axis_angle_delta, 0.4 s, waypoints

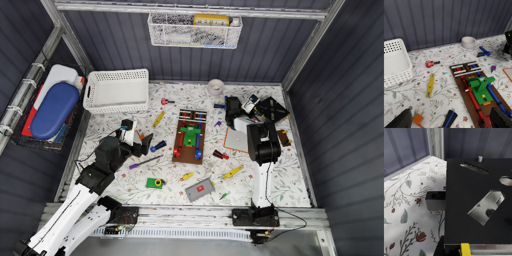R 528 -345 62, 54 -76 -36, -81 -59 4, 3. L 274 179 256, 86 -38 -34, -39 -92 5, 83. Camera -100 -15 981, 48 -1 -88, 2 -100 2

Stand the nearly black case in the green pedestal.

right position: -4.3 1.2 7.1; rotation: 0.24 0.11 0.97 13.7; gripper: 0.0
left position: 1.3 -1.2 2.1; rotation: 0.07 0.37 0.93 22.4; gripper: 8.2
